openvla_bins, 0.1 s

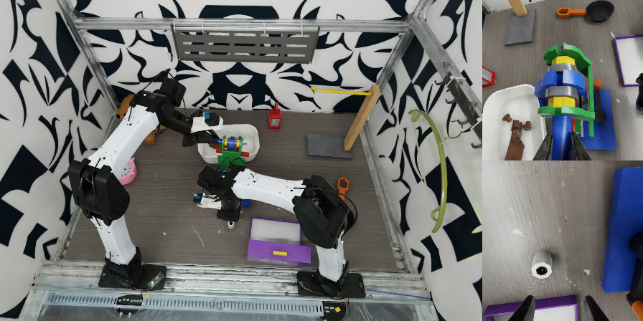R -34 173 906, -2 49 87, 20 -86 48, 40. L -81 -65 841, 76 35 55, -15 92 -37, 15. Camera 925, 0 -57 -82

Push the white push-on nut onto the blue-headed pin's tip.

129 128 127 128 128 129 112 128 128 128 128 128 128 0
